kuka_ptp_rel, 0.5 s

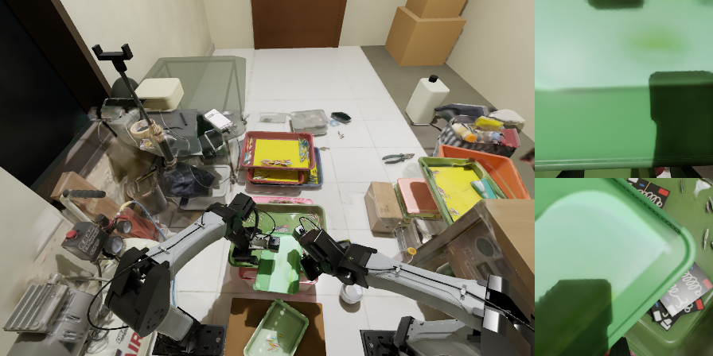R joints 55 81 52 -31 7 17, 214 -43 307, 39 33 -86, 60 -80 -4, 0. L joints -28 90 63 -56 24 70, 231 113 302, -8 -41 -91, -99 16 2, 61. Camera -69 48 1041, 65 4 -76, 3 -100 -3

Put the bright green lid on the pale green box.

R: PTP_REL {A1 20.64, A2 -1.36, A3 -0.31, A4 -9.25, A5 17.37, A6 28.93}
L: PTP_REL {A1 -6.32, A2 -7.33, A3 -7.43, A4 -1.01, A5 0.48, A6 3.31}
L: GRIP(60.6)
